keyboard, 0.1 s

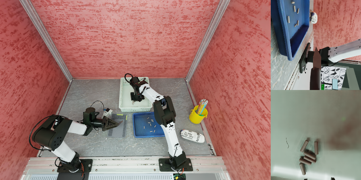R 5 835 587, -13 97 22, 98 9 15, 24. L -126 784 350, 99 14 -5, 14 -99 1, 10. Camera 888, 0 77 64, 100 0 0

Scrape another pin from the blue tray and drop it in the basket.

R> d5 r14 s15 k1 e1 L> x10
